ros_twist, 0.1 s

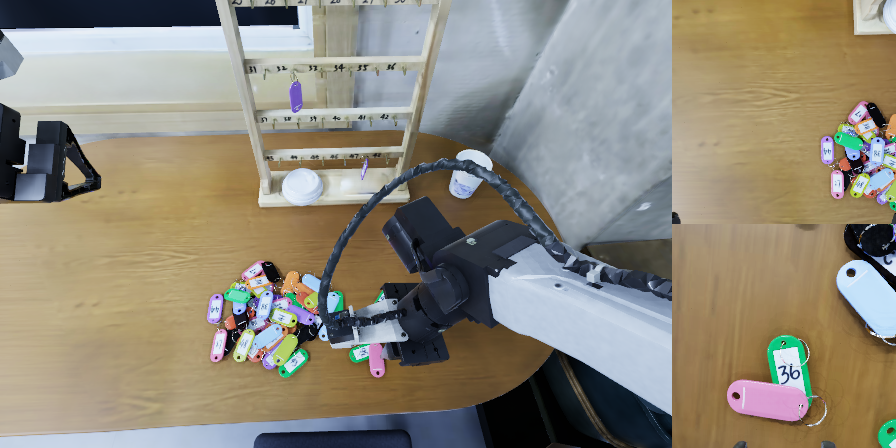R 185 -75 55, -6 32 -95, 99 14 -1, 33. L 269 273 310, 46 0 -89, 0 -100 0, 93. Camera 55 3 548, 56 -2 -83, -2 -100 1

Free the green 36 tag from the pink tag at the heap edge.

right_twist: {linear: {x: 0.008, y: -0.026, z: 0.013}, angular: {x: 0.04, y: -0.01, z: -0.01}}
right_gripper: {position: 0.034}
left_twist: {linear: {x: 0.000, y: 0.000, z: 0.000}, angular: {x: 0.00, y: 0.00, z: 0.00}}
left_gripper: {position: 0.093}
